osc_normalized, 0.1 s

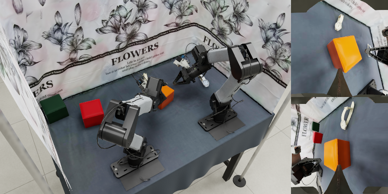R 243 -139 91, 33 73 -59, 17 -66 -73, 0. L 200 3 90, 54 -50 -67, -10 -83 55, 0. Camera -492 466 962, 60 -35 -72, -51 -86 0

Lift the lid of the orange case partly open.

[0.000, 0.004, -0.043, -0.005, 0.000, 0.003, 1.00, -0.002, -0.006, -0.029, -0.005, -0.003, 0.000, 1.00]
